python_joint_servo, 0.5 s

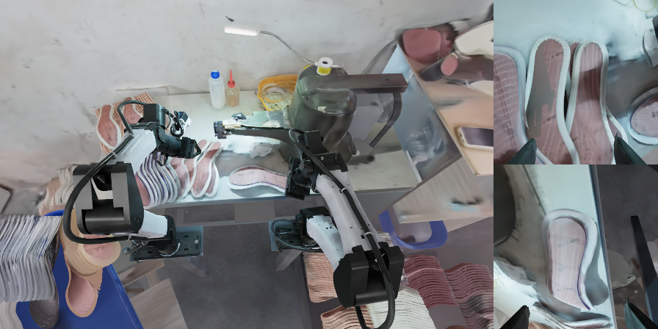R joints 4 45 33 -61 -10 109, 156 -178 100, 29 20 -94, -94 25 -23, 75. L joints -1 80 48 -38 25 11, 294 148 102, 32 -42 -85, -33 -89 31, 60. Camera -187 -16 838, 49 -3 -87, -7 -100 0
right.servo_j([0.073, 0.787, 0.578, -1.061, -0.176, 1.907])
right.gripper.move(0.075)
left.servo_j([-0.015, 1.397, 0.844, -0.660, 0.434, 0.196])
left.gripper.move(0.060)

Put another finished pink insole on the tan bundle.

right.gripper.move(0.076)
left.servo_j([-0.042, 1.431, 0.816, -0.611, 0.466, 0.171])
left.gripper.move(0.058)
